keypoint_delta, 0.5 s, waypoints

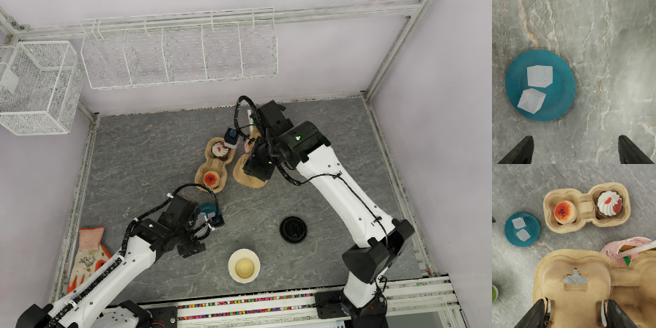R 4 652 316, -41 89 21, 40 -3 92, 55. L -162 817 160, 23 95 20, 34 11 -94, 73. Camera 895, -2 90 43, 100 2 0

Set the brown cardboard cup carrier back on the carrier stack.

R501517500488489487466492485 L500500500501501496498499504
